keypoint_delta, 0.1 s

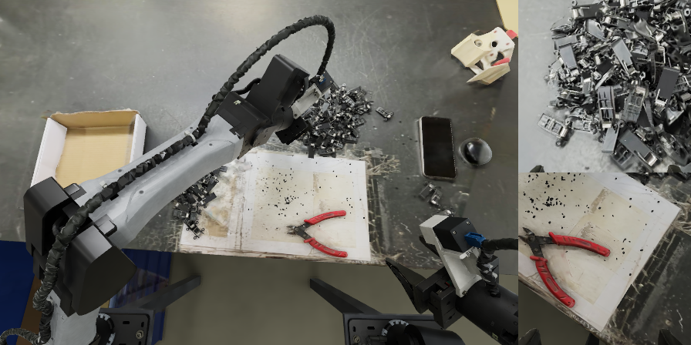R 244 403 -11, -32 78 54, 87 0 50, 70. L 82 481 296, 45 73 51, 56 21 -80, 69. Camera 571, 0 95 30, 100 0 0

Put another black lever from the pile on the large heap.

R500500500496500498504500502 L472453469507496499502493506
